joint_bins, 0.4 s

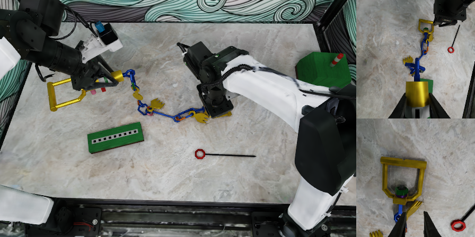R joints 35 111 86 -61 9 101, 323 -109 78, 14 -9 -99, -91 -40 -9, 22. L joints -8 93 89 -69 35 50, 326 163 231, 16 -60 -78, -91 -40 13, 28. Camera -2 -18 698, 42 3 -91, 2 -100 -2

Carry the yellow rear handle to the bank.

133 128 124 130 140 149 61 128 129 129 128 128 128 0
